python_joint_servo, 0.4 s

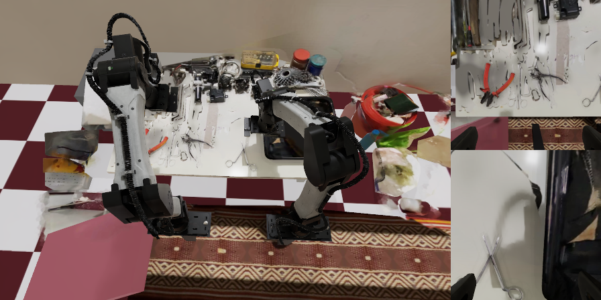R joints 21 98 70 -54 -2 20, 314 -76 75, 12 8 -99, 3 -100 -8, 94. L joints 13 77 97 -84 6 12, 273 243 295, 44 0 -90, -1 -100 0, 94. Camera -165 26 846, 47 3 -88, 4 -100 -2
right.servo_j([0.364, 1.715, 1.228, -0.939, -0.027, 0.342])
right.gripper.move(0.094)
left.servo_j([0.219, 1.350, 1.695, -1.470, 0.097, 0.205])
left.gripper.move(0.094)

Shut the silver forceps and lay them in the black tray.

right.servo_j([0.631, 1.739, 1.185, -0.910, -0.007, 0.722])
